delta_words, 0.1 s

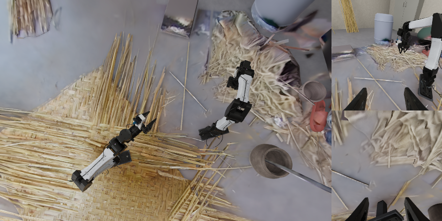R 454 1253 393, 2 100 -2, 96 -2 -28, 54. L -84 1043 156, 74 9 67, 67 -10 -73, 54. Camera 1480, 0 98 18, 100 0 0

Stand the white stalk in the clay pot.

R left 40 down 19 away 20 tipnear 4 ccw 5 tipleft 4 open 1 L right 0 open 1
